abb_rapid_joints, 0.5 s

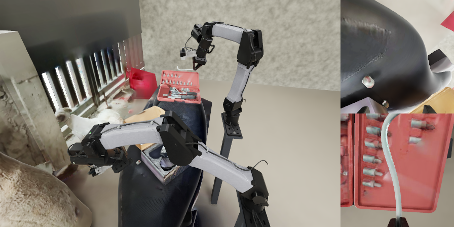R joints -50 82 85 -72 -2 -58, 211 -462 228, 27 -23 -93, 11 -96 27, 5. L joints -1 149 135 -82 46 -34, 474 100 62, -10 -71 -70, 61 -60 52, 56. Camera 235 607 625, 9 -82 -56, -99 -11 0
T_ROB_R: MoveAbsJ [-50.0,81.7,85.1,-71.9,-2.3,-57.9], vmax, fine, tool0;
T_ROB_R: g_MoveTo 4.7;
T_ROB_L: MoveAbsJ [-1.2,148.7,134.7,-82.1,46.0,-34.2], vmax, fine, tool0;
T_ROB_L: g_MoveTo 55.6;

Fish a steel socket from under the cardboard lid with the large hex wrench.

T_ROB_R: MoveAbsJ [-43.3,80.8,86.1,-72.3,-4.3,-51.6], vmax, fine, tool0;
T_ROB_R: g_MoveTo 0.0;
T_ROB_L: MoveAbsJ [0.5,145.3,136.4,-87.1,45.9,-32.4], vmax, fine, tool0;
T_ROB_L: g_MoveTo 56.4;
